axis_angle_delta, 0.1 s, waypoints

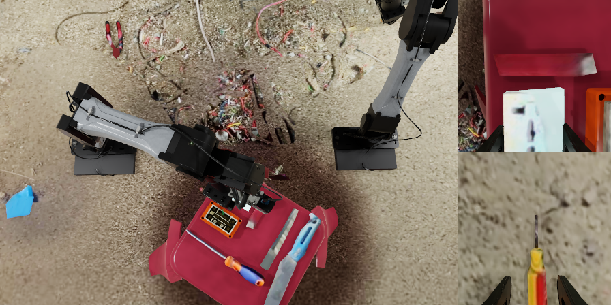R 422 -531 20, 8 -41 -91, -98 -18 -1, 44. L -180 -2 243, -22 -33 -92, -83 55 0, 51. Camera -255 21 1019, 21 0 -98, -2 -100 0

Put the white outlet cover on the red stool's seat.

right position: -0.2 0.2 -0.3; rotation: 0.61 0.72 0.34 1.1; gripper: 4.5
left position: 0.3 0.2 0.3; rotation: -0.94 -0.01 0.35 0.6; gripper: 1.0
